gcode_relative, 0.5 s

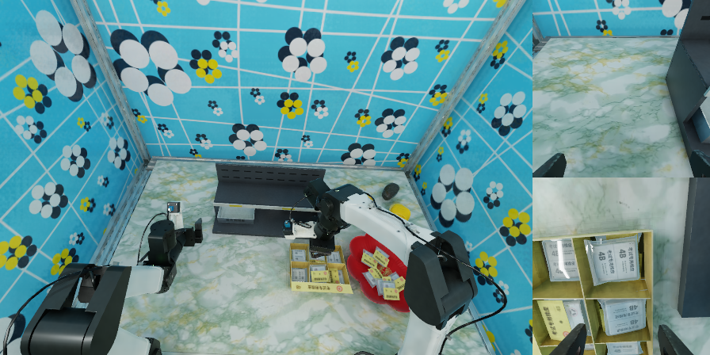R 317 -112 84, -2 11 -99, 100 -9 -3, 54. L 388 304 82, 92 2 -40, 3 -100 1, 93. Camera -51 45 797, 67 0 -74, 3 -100 3

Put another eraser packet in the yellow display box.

T1 G91 G1 X6.3 Y-127.7 Z-0.4 A0.3 B2.8 C-15.5 S65.5
